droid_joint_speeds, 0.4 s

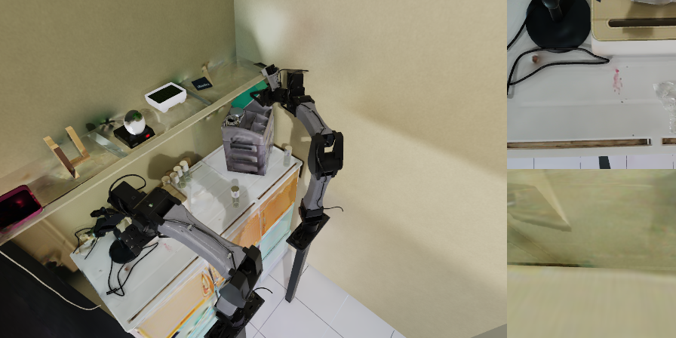R joints -37 88 87 -12 -42 -7, 432 -397 341, 98 11 -17, 11 -99 -4, 62. L joints 12 77 98 -84 7 12, 276 262 253, 46 -2 -89, -2 -100 2, 92. Camera -212 374 946, 45 -52 -73, -76 -65 0

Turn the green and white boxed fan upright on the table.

[-0.06, -0.14, -0.22, 0.16, -0.06, 0.05, 0.76, 0.00, 0.00, 0.00, 0.00, 0.00, 0.00, 0.00]
